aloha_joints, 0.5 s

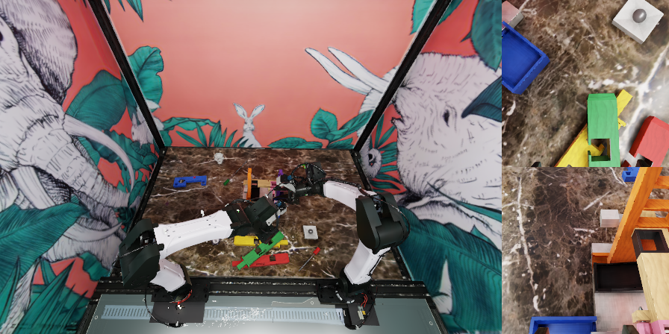R joints 16 103 63 -18 -55 -57, 346 -63 124, 9 87 -48, 100 -6 7, 44. L joints -60 84 61 -34 -2 -7, 189 -22 139, 29 -46 -84, -81 -59 5, 58. Camera -129 56 874, 64 -1 -77, 1 -100 1
[-1.055, 1.469, 1.066, -0.590, -0.041, -0.123, 0.60, 0.281, 1.805, 1.108, -0.315, -0.954, -1.001, 0.46]

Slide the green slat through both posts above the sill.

[-1.138, 1.488, 1.027, -0.584, -0.125, -0.193, 0.61, 0.281, 1.805, 1.108, -0.315, -0.957, -1.001, 0.45]
